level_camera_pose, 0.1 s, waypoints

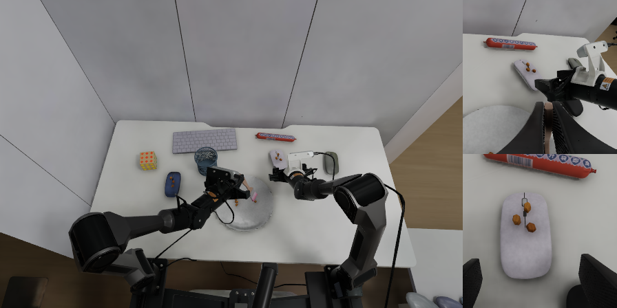R 216 968 503, -11 68 73, 99 -1 16, 79. L 29 808 382, 60 40 69, 79 -45 -42, 5. Camera 1029, 0 86 50, 100 0 0
R554742376489568573599499516079 L507702345560540569579455458005

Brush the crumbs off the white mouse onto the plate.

R553742376489568573599500516080 L507702346560540569579455458000
